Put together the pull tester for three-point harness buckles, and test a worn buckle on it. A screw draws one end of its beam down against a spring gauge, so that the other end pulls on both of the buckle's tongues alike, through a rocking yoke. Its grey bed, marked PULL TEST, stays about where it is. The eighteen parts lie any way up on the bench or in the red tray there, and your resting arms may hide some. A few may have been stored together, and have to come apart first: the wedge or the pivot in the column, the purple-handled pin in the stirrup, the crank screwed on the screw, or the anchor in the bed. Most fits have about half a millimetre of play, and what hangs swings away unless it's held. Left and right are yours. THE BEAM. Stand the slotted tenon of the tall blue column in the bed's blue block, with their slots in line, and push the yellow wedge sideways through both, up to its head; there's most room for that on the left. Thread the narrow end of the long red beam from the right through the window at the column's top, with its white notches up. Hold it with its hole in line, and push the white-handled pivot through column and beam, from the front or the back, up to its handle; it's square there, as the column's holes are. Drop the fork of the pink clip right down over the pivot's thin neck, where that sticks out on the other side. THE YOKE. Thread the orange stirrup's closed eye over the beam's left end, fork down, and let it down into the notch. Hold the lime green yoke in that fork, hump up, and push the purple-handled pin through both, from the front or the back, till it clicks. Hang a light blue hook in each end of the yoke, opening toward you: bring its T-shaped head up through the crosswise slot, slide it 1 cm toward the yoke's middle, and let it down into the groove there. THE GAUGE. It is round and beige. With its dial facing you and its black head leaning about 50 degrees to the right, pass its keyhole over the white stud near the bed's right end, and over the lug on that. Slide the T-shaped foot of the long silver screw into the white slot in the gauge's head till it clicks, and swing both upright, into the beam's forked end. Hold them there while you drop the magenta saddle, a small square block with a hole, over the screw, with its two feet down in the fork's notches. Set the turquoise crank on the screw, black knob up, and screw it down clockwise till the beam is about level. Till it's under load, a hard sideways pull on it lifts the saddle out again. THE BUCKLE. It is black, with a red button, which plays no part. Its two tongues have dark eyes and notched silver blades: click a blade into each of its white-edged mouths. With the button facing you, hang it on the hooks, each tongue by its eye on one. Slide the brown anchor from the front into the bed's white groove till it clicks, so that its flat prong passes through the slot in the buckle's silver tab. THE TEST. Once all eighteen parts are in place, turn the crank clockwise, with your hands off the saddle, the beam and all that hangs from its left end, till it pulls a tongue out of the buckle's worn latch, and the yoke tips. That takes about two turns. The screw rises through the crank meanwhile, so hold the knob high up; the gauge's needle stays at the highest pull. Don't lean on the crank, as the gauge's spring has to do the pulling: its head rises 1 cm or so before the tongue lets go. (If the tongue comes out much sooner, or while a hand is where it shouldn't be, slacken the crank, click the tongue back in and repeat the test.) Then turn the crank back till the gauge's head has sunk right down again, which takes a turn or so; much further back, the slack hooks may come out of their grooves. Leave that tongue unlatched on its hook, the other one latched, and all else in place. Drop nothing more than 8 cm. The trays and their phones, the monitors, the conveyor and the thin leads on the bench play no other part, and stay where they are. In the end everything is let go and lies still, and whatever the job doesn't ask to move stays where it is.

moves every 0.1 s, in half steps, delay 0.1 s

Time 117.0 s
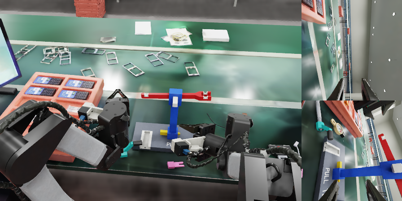C540 R525652382431532564508414551046 L474633410487500599501400500029

R484530493460510501500 L401508515498470504500
R486526493460512499500 L403508515498472502500
R489524491462512497500 L403506513498472502500
R491524491462512495500 L407504514498472500500
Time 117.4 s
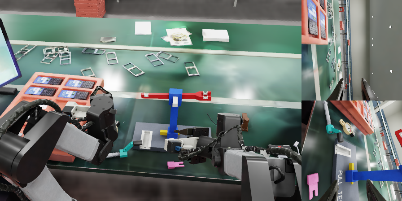C540 R521657380434546560509426567046 L456633413469500595502400500029

R491526491462514493500 L409504516498472500500
R494520494472510496500 L439504514498482500500
R497520492472512494500 L437504514500482498500
R499524492468512492500 L431504513500480496500
